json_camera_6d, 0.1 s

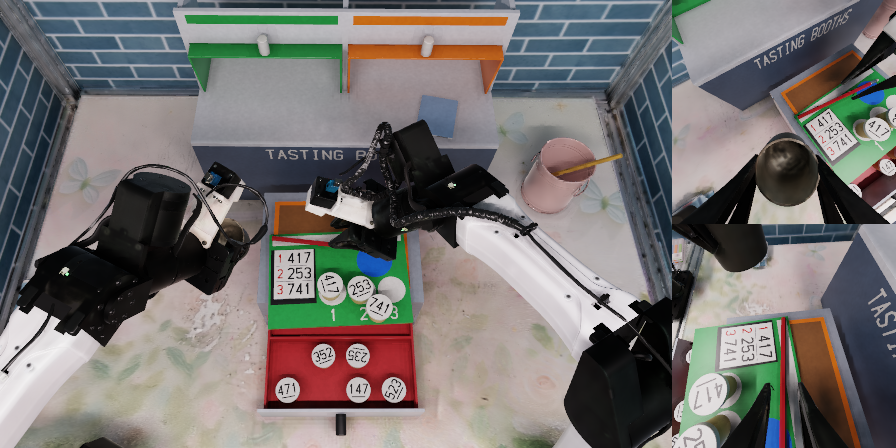R 3 15 767, -69 25 68, 10 -90 43, 28. L -151 21 704, 32 -16 93, 84 49 -21, 55. Camera 867, -1 -45 -89
{"right": {"position": [0.003, 0.015, 0.767], "rotation": [-0.715, -0.368, -0.595, 0.099, -0.895, 0.434], "gripper": 0.028}, "left": {"position": [-0.151, 0.021, 0.704], "rotation": [0.429, -0.856, -0.289, 0.845, 0.493, -0.207], "gripper": 0.055}}

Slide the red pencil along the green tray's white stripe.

{"right": {"position": [0.002, 0.022, 0.783], "rotation": [-0.717, -0.376, -0.587, 0.115, -0.894, 0.432], "gripper": 0.028}, "left": {"position": [-0.151, 0.021, 0.704], "rotation": [0.430, -0.855, -0.290, 0.844, 0.495, -0.208], "gripper": 0.049}}
